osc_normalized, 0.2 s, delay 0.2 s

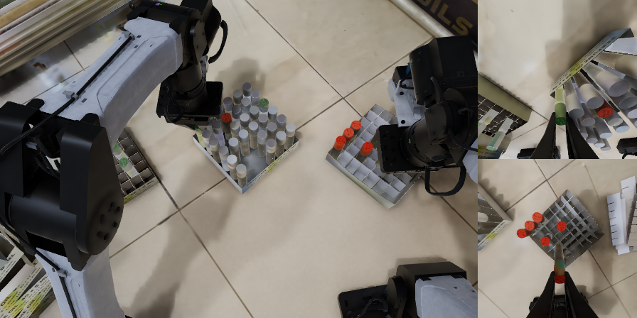R 213 -252 134, 25 -4 -97, -11 -99 1, 15. L 353 54 86, -2 0 -100, -22 -98 0, 15. Camera 6 0 705, 40 -1 -92, -15 -99 -5

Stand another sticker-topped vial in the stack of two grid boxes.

[0.003, 0.000, -0.002, 0.000, 0.000, 0.000, 0.81, 0.000, 0.000, 0.000, 0.000, 0.000, 0.000, 0.78]
